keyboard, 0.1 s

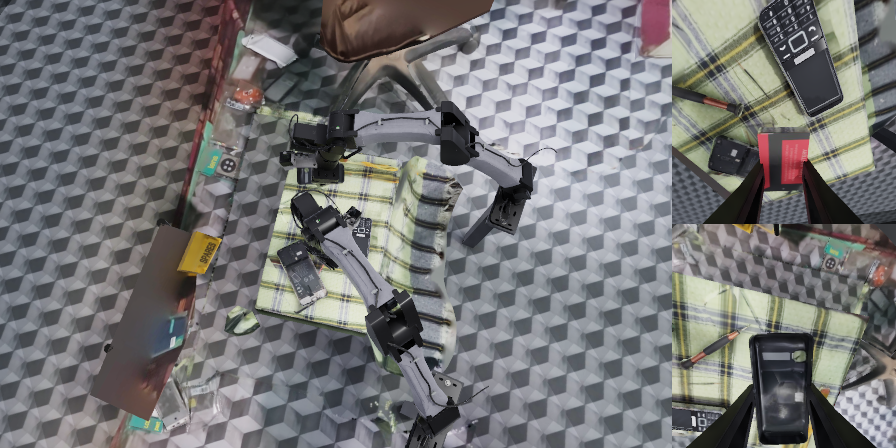R -41 1226 520, -21 98 -1, -1 1 100, 54. L -12 1228 303, 7 100 1, 80 -5 -60, 38. Camera 1296, 0 95 30, 100 0 0

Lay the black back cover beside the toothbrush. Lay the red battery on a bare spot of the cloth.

R> d8 f2 x7 L> d4 s11 q6 x5
